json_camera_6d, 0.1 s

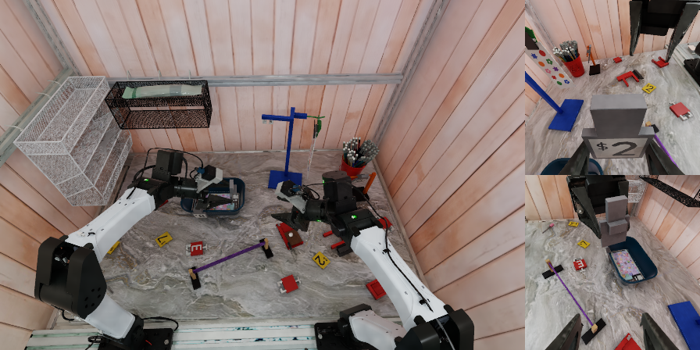R 45 90 734, -83 -1 56, 33 -81 49, 54. L -101 53 772, 94 14 32, 5 85 -52, 50. Camera 893, 0 -64 -77
{"right": {"position": [0.045, 0.090, 0.734], "rotation": [-0.446, -0.588, -0.675, 0.330, -0.809, 0.486], "gripper": 0.054}, "left": {"position": [-0.101, 0.053, 0.772], "rotation": [0.343, -0.504, -0.792, 0.053, 0.853, -0.520], "gripper": 0.050}}

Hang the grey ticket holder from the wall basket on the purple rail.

{"right": {"position": [0.046, 0.094, 0.729], "rotation": [-0.444, -0.587, -0.677, 0.313, -0.809, 0.497], "gripper": 0.054}, "left": {"position": [-0.071, 0.080, 0.779], "rotation": [0.329, -0.488, -0.808, -0.106, 0.831, -0.545], "gripper": 0.043}}
